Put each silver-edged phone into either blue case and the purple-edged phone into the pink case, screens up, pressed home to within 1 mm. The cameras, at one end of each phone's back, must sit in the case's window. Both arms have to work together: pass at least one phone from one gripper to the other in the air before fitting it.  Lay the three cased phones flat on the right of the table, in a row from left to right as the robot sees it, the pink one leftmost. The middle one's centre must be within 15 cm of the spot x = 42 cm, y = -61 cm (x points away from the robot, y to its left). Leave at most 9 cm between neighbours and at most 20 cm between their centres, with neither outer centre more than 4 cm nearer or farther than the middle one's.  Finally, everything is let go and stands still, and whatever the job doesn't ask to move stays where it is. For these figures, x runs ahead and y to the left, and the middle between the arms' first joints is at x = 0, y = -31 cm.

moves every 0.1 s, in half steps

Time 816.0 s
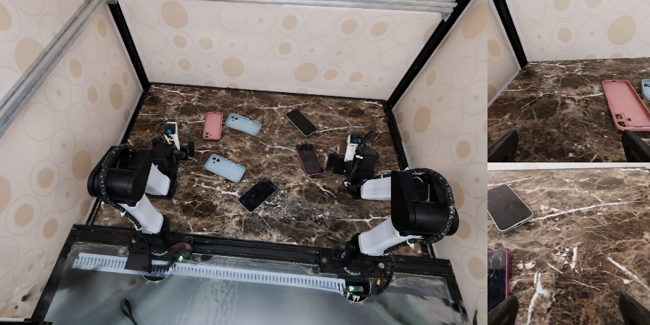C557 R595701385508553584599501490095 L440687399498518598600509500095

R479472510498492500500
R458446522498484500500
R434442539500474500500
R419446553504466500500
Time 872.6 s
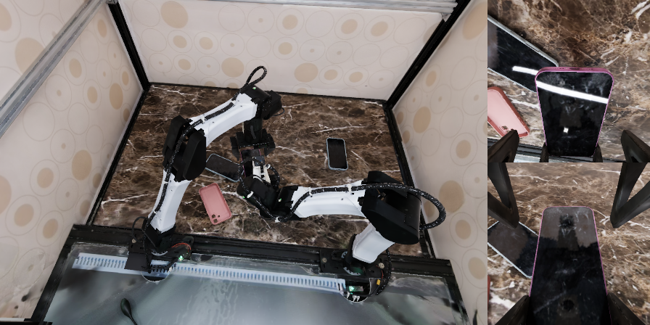C557 R512693357487557581599499517071 L508686374501600491598500518094

hold
hold
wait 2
L505514493
L509524487
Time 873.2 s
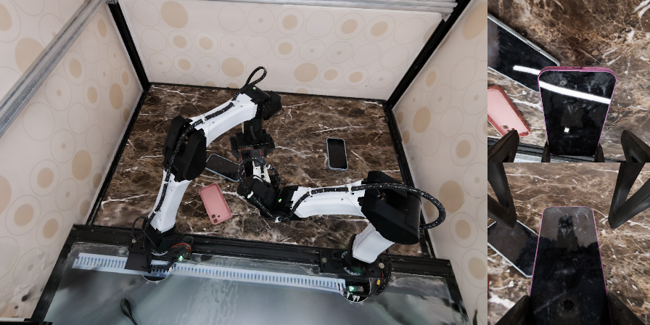C557 R512693357487557581599499517071 L508687373500600490598502518094

L511530487
L517522490
L518510498505500493500
L515506505505498493500
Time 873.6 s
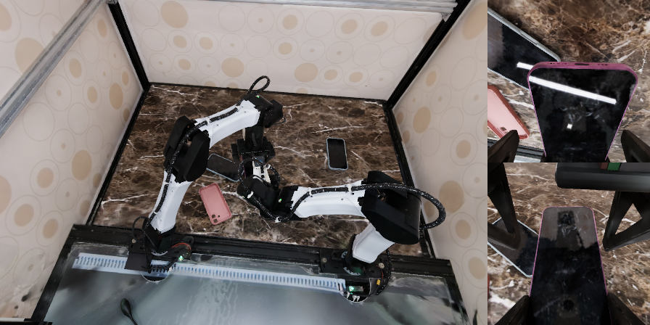C557 R512693357487557581599499517071 L508692370498599488598504517094

L513506507505498493500
L511506507505498493500
L509510505506498495500
L509506505506500495500
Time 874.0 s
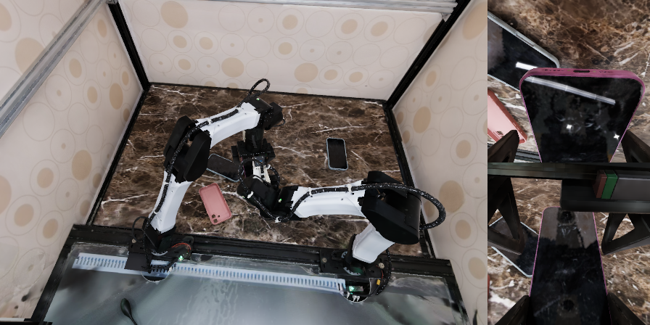C557 R512693356487557581598499517071 L508694370498599488598504518094

L511500507506500495500
L511494507505500493500
L509494507506500495500
L509494505506500495500
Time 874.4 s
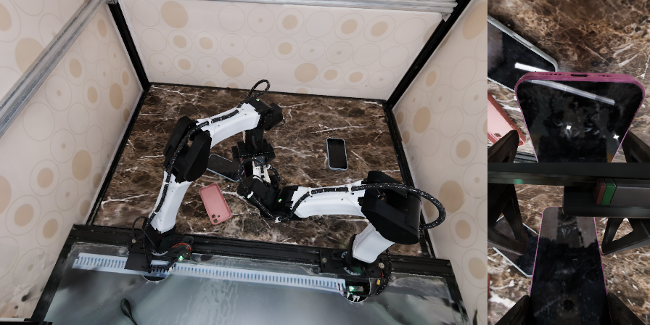C557 R512693356487557581598499517071 L509695370499599489598503518094

L509492505504500496500
L506492503
L504492504
L504492502
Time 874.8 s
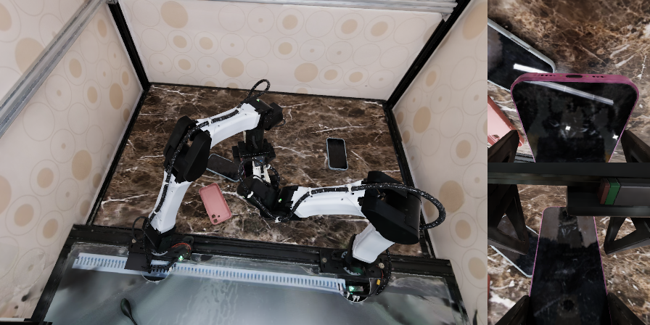C557 R512693357486557581598499517071 L509695371500599490598502518094

L502494502
L502496502
hold
hold
hold
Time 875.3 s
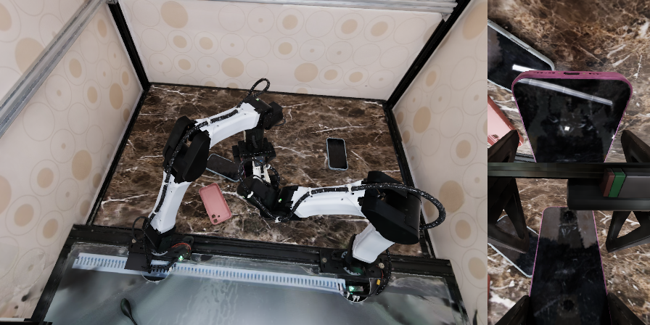C557 R512693357486557581598499517071 L510694371501600490598501518094

L500500500500498500462
L500498502502498500462
L500498502502498500480
L500498500502498500486
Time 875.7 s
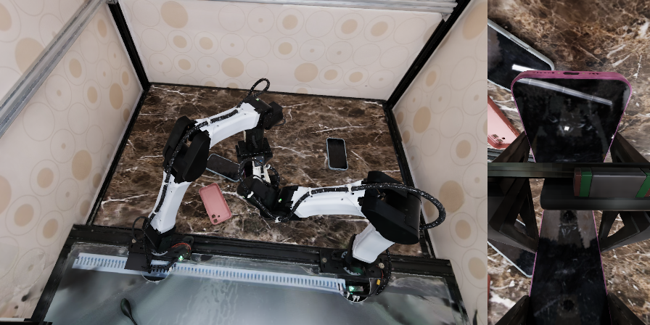C557 R512693357486557581598499517071 L510694371501600490598501518071

L500498500502498500486
L500498502502498500486
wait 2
R500498500500500500525
R500500500500500498525
R500500500500500498518
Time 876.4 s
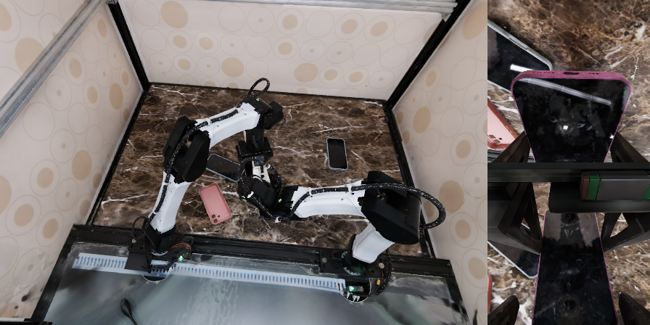C557 R512693357486556581598500517094 L510694371502600491598500520071

L496498498
L494500497
L494500497
L496500498
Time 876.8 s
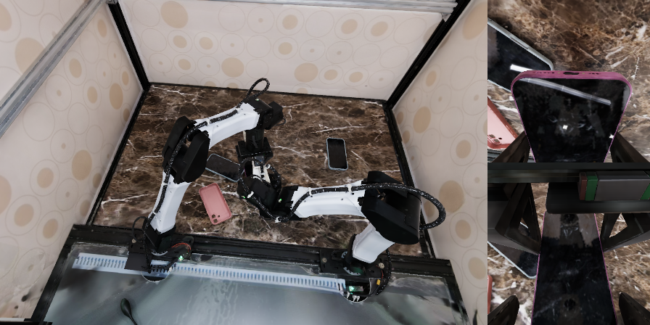C557 R512693357486556581598500517094 L510694371501600492598500520071

hold
R507498475
R511494451
R515488430
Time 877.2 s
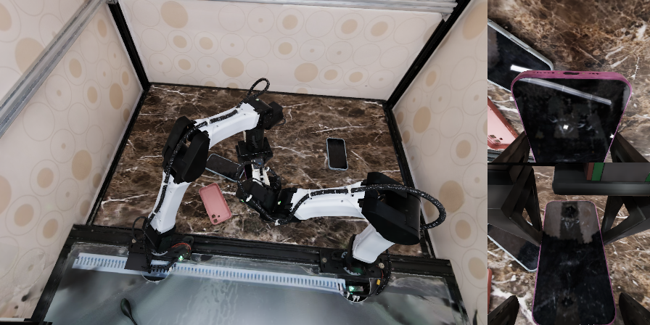C557 R512693353486557581598497519094 L510694371501600492598500520071

R522480421
R529484447
R530492475500508502500
R527500493500508500500 L486492497
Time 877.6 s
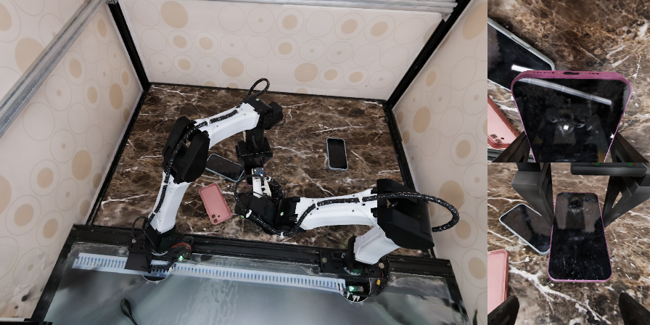C557 R512690345484557581598499520094 L510694371501600491598501519071

R524502496 L474486497500498500490
R520500498 L447478492500496500490
R518498498 L424474488500492500490
R514496499 L431480493500492500490
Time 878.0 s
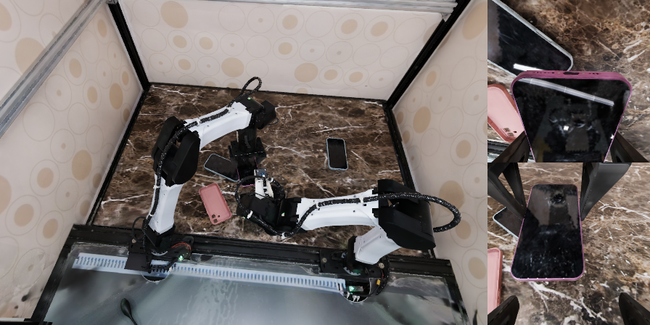C557 R514691345486557581598498518094 L502690369501600491598501521071

R508494499 L431488495500490500490
R504498500 L431498493500492500490
L427506490498492500490
R495500494496492498500 L421504492500492498490
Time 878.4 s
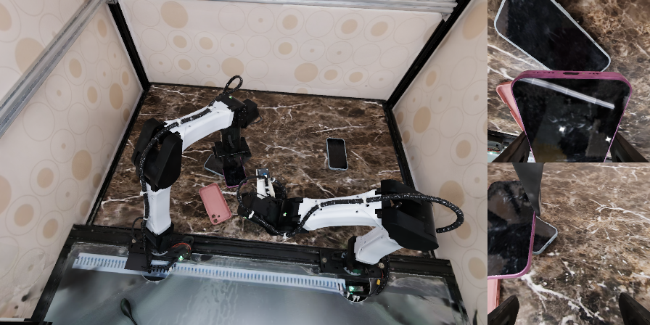C557 R515690345487557581599499517094 L490688366501599490597502526071

R487496489494484497500 L421504496502492498490
R482496484492480497500 L427508496502492498490
R468504501485470495500 L427510496502492498490
R458514521481462494500 L425512494502494498490
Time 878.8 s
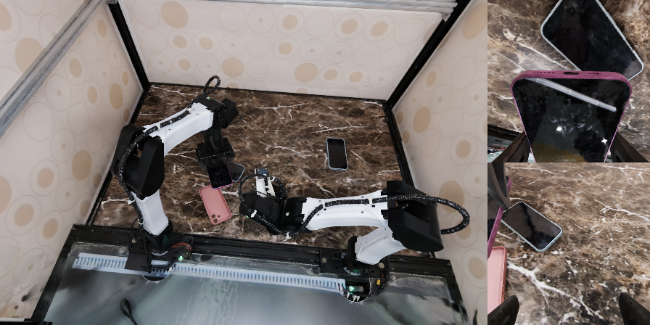C557 R514690345483559579597498523094 L477688364502599490595501531071

R449516531479460494500 L427512496502494498490
R436512537479456496500 L425512494502494500490
R419512537480450498500 L423514494502494500490
R413508535482450500500 L425516494
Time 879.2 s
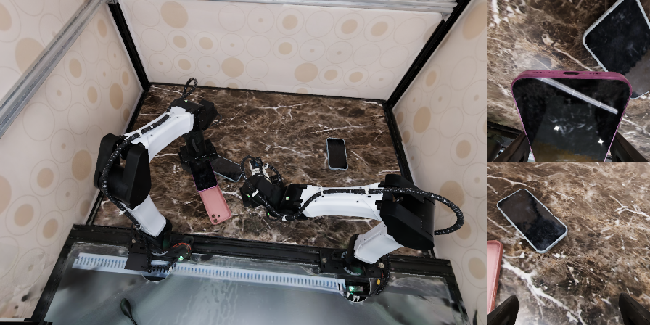C557 R511693352477568570593495536094 L464688362503600491593500536071

R414506539484448502500 L423516494500494500490
R414504539484446502500 L421516494500496500490
R415502537484450502500 L425518492500496500490
R416502539486448501500 L423524490500496500490
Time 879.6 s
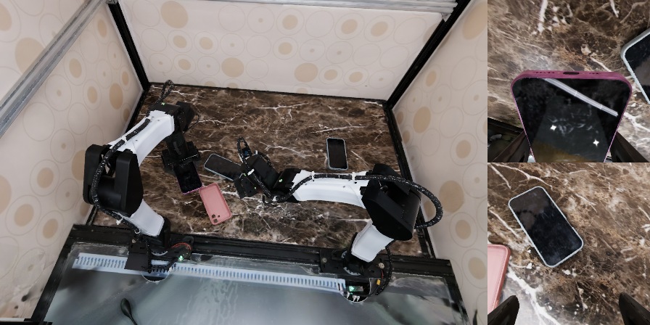C557 R504695360468574559586496551094 L451688360504600491591500541071

R419504537486448499500 L423530490500496500490
R427508532483448496500 L423532492
R426514540483446492500 L450526499
R422516542481440490500 L478518504
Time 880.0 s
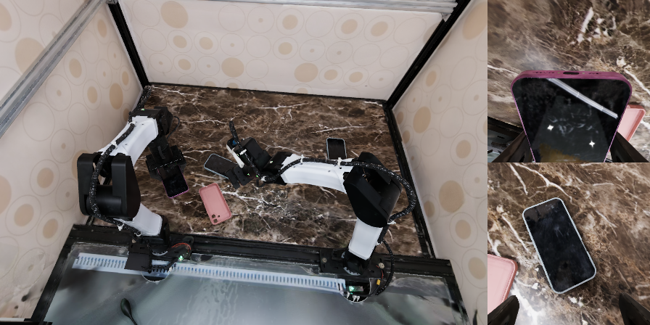C557 R496695369462579548576497565094 L440691358504600491590500545071

R436516527483450494500 L497514506
R446518520483452494500 L500512504
R451520511485454492500 L500512502
R446516520485454494500 L500512502
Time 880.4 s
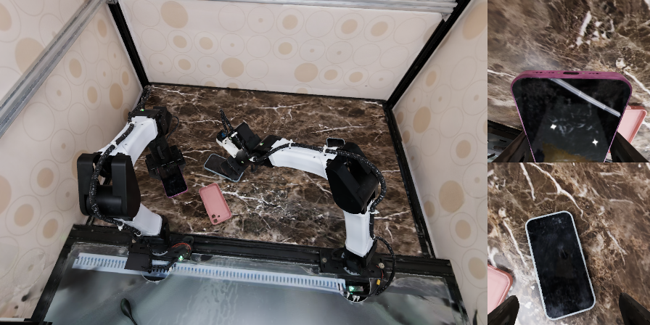C557 R491697375460583539565496576094 L439691359504600492590500543071

R453516511487460495500 L500510502
R466522504488466497500 L500508502
R472524499488472497500 L500506502
R470524501490474501500 L500506500
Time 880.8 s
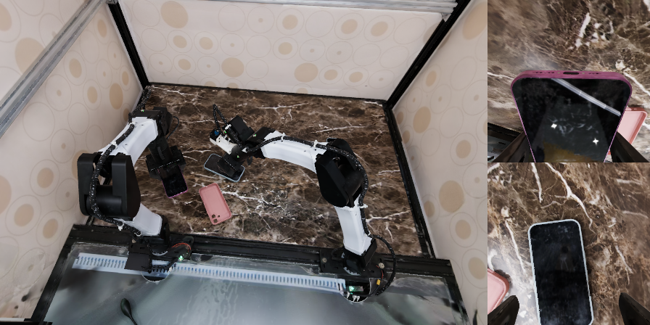C557 R487699379460587530555496584094 L439692359504600493591499542071

R470522501490476501500 L500504500
R472522501490478503500 L502504498
R470518503492480503500
R470518503492480505500
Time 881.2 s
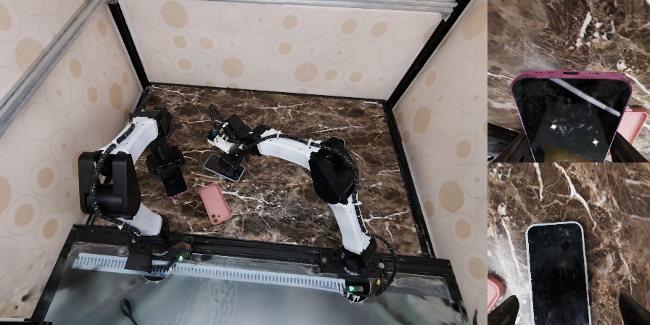C557 R486701380461588527551496586094 L439693359504600492591500542071

R472516501492482505500
R474514499493484507500
R477510496493486507500
R477508494493486507500
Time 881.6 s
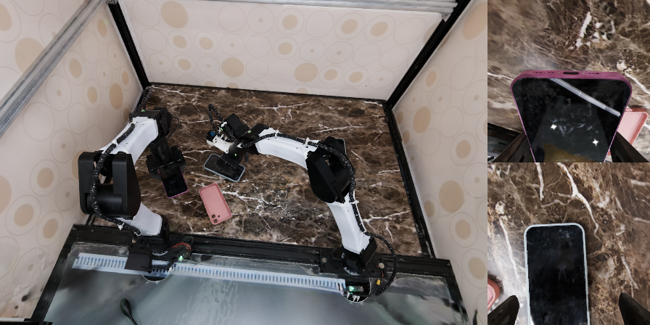C557 R485702381461589525548496587094 L439693359504600492591500542071

R477506494493488509500
R477506494493488509500
R477508494493488509500
R479506496495490507500
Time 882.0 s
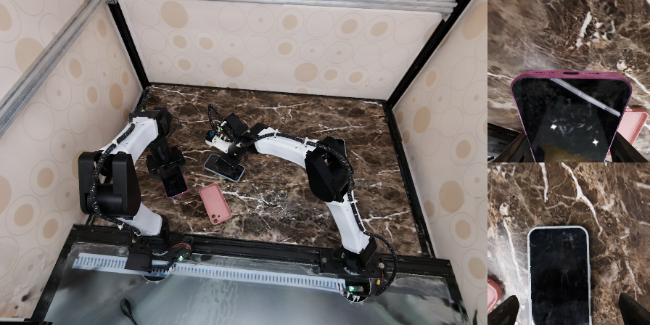C557 R484703381459589523546498589094 L439693359504600492591500542071

R485502495497492506500
R492498497498496504500
R494496499
R496496500
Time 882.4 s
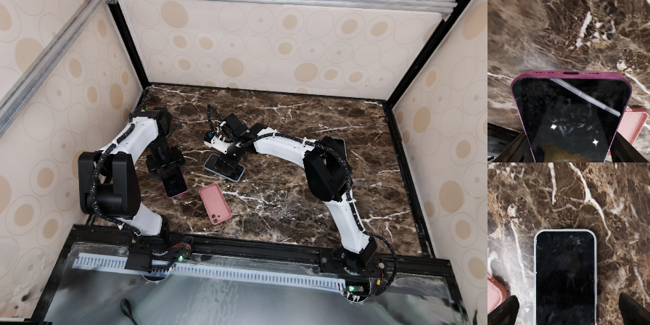C557 R483703380457588520544501590094 L439693359504600492591500542071

R498496502
R498496502
R498496502
R498496502
R498496502
R498496504
R500498504
R500498504
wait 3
R502514498
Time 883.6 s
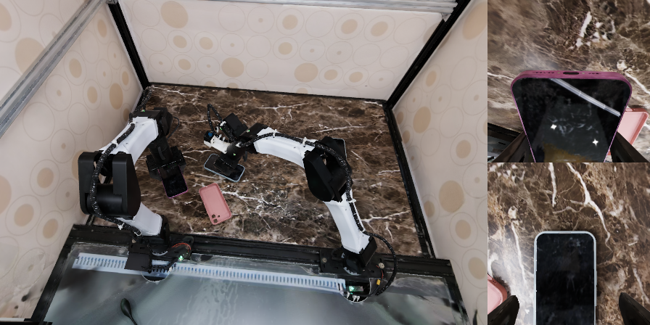C557 R482703380457588520544501590094 L439693359504600492591500542071

R502524496
R503534494
R507542489
R509540491
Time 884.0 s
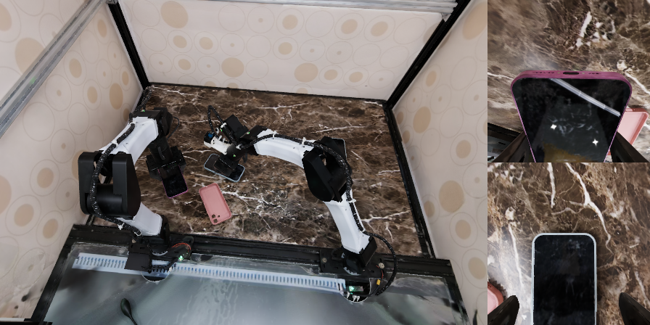C557 R482705381455587522544500590094 L439693359504600492591500542071

R507538493
R507538493
R509544493495502494500
R511548491495502494500
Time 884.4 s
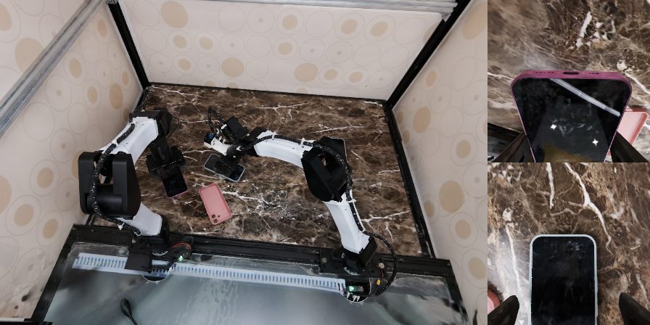C557 R481706381455586522544500590094 L439693359504600492591500542071

R511548489495502494500
R511542489495502494500
R509534491495502494500
R509528491495502494500
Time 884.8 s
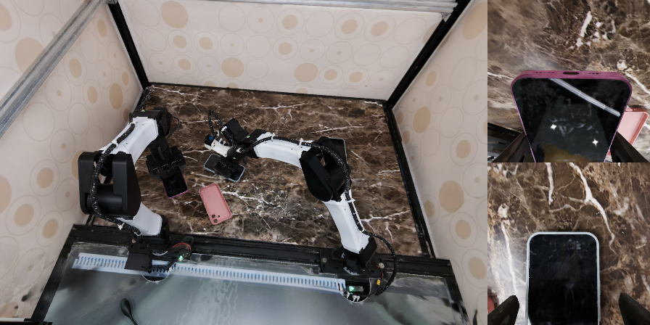C557 R482708381455586522544500590094 L439693359504600492591500542071

R509528491495502494500
R509528491495502494500
R509528491495502494500
R509526491495502494500
R507520491496502496500
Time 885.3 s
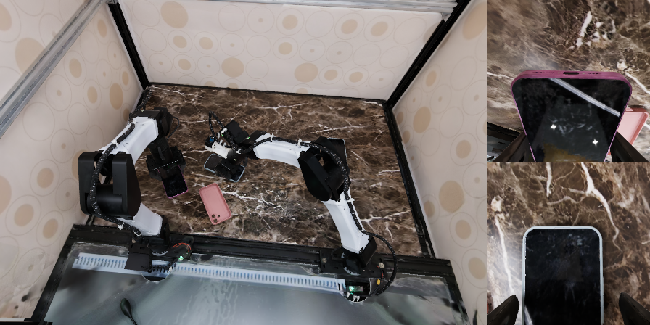C557 R482710380456587522544500590094 L439693359504600492591500542071

R503510494
hold
hold
R498496500
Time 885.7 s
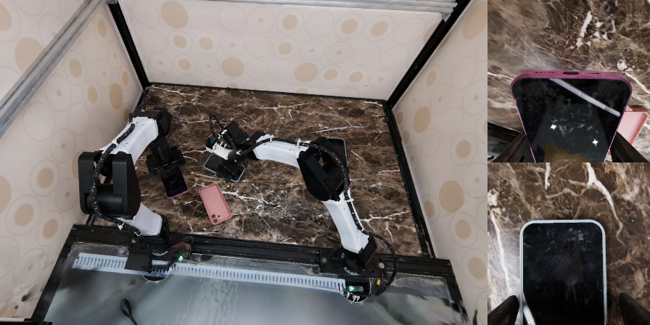C557 R483712380457588521545501589094 L439693359504600492591500542071

R498496500
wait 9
R498496496
R493494495
R495494494
R498494496
R500494500500500500462
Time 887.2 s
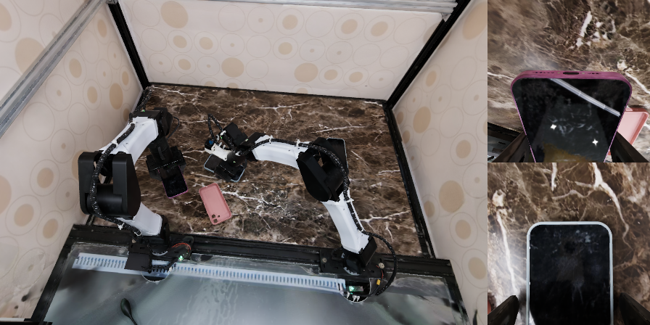C557 R482712379457588521544501590085 L439693359504600492591500542071

R500494502500500500462
R500494502500500500480
R500494502500500500483
R500494502500500500483
R500494502500500500483
R500494502
R500494502
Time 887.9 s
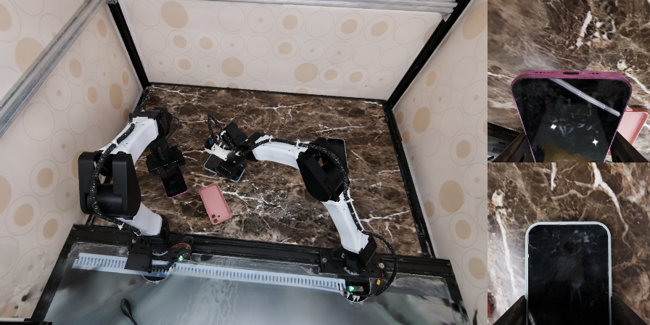C557 R482712379457588521544500590074 L439693359504600492591500542071

R500468502
R500442502
R498418504
R495398507504500504490
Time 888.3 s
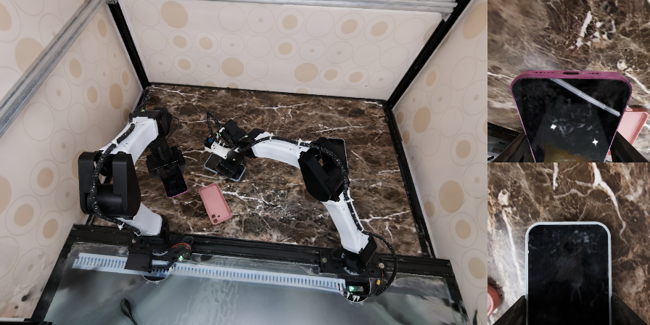C557 R483708378460590518544502590074 L439693359504600492591500542071

R495386507507500505490
R496376504507500507490
R513392505507506507490 L512500495
R527412509507512507490 L523498490
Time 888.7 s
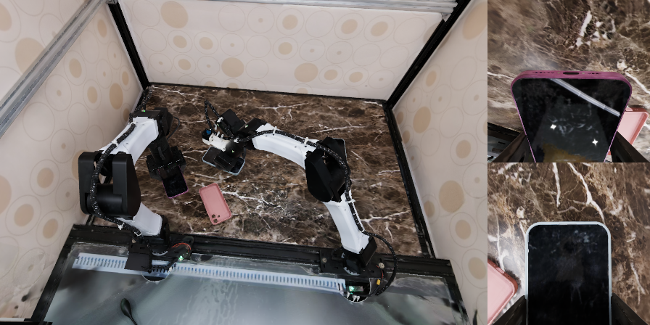C557 R483698379460590518544502590074 L440693359504600491591500542071

R554430516507522505490 L548502479
R575446522507532505490 L567504469
R571460523506528503490 L554500476
R571464529509532505490 L556504478504492500490
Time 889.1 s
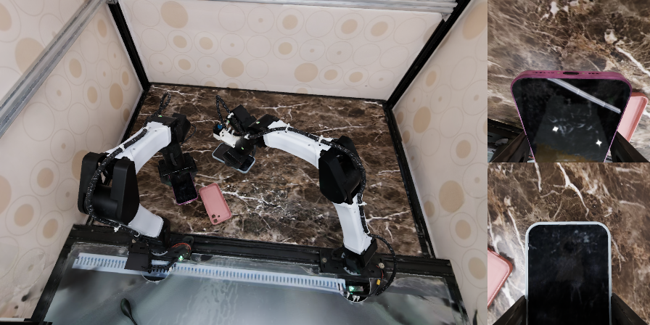C557 R493694380464591522555502584074 L449694354503599489592502539071

R568464533511534509490 L560508482506490499490
R570466531511534509490 L566512477506492499490
R572464535513536509490 L574512476506492499490
R575464542515540510490 L576510480508490497490
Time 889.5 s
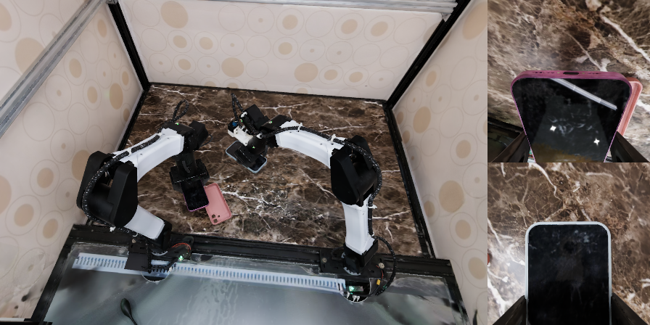C557 R505694381469591526567501574074 L459697348501599489592503538071

R573468541515538510490 L573508482508490497490
R577470540515540508490 L568512481506488497490
R577472540515540508490 L566516481504488498490
R570472537515536508490 L561518484502488498490
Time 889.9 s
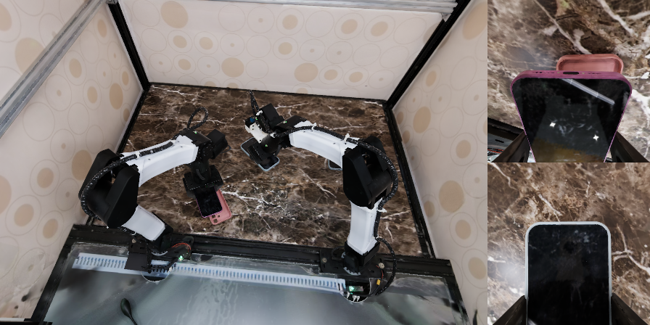C557 R517695384474591532580501560074 L470698344501600490592503538071

R576474538515538508490 L547528489502490498490
R579474540517540506490 L532534497504490498490
R574474536517538506490 L522536502504492498490
R578476538517538504490 L517524504504494496490
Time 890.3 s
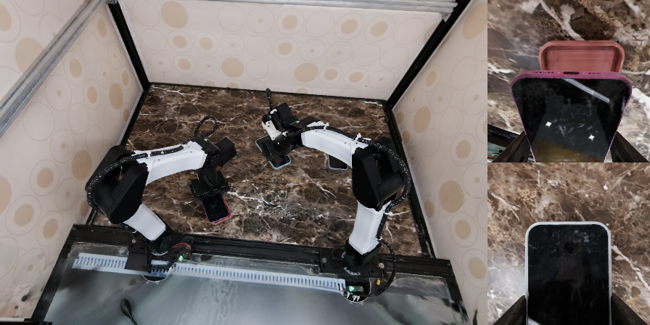C557 R528695387480591536588501547074 L474703341500599490591504541071

R582476538517538506490 L515512508504496496490
R578478536517536504490 L513502509504498496490
R582478538517538504490 L511502507
R582478538516540502490 L509500505
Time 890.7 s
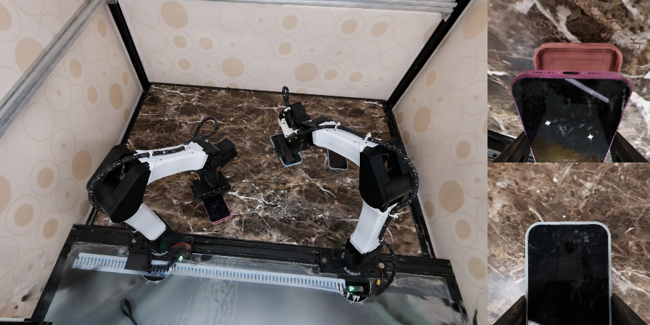C557 R542696391488591540596500529074 L475704342501600491591503542071

R578480536516538502490 L509500505
R584480535516538502490 L508500503
R588482535516540502490 L506500503
R584480531516538502490 L504500504
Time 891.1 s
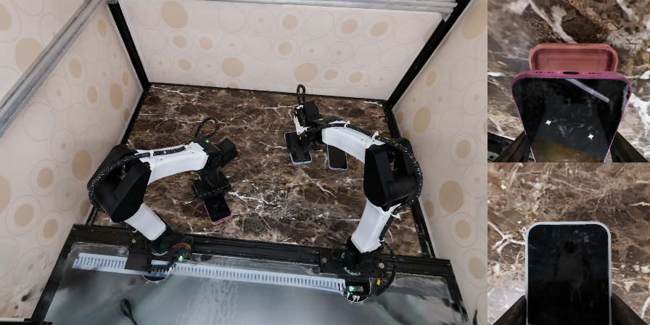C557 R555698394496591542599500511074 L475704342502600491591502542071

R584490533516538500490
R582498532516536500490
R561496528514528501490
R541512522514520499490
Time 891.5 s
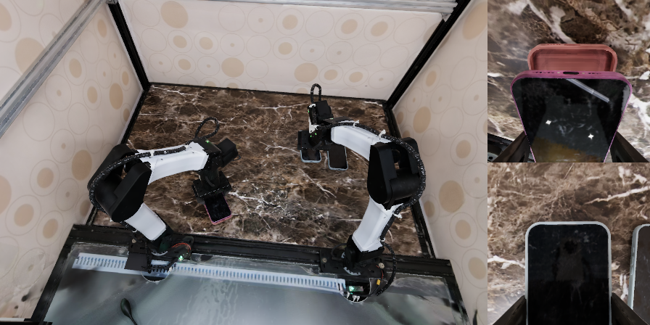C557 R566699397502590543600500495074 L475704343502600491591502542071

R518526518514510499490
R507528513512506499490
R505532514510504497490
R504530518510504497490
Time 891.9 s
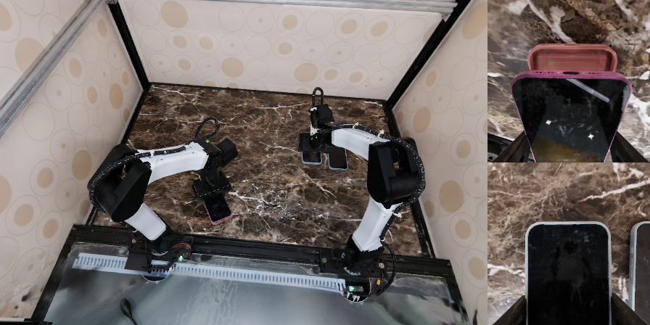C557 R567703397503590544600500493074 L475704343502600491591502542071

R506524515510504497490
R505528512508504497490
R505524512510504497490
R505526514510504497490
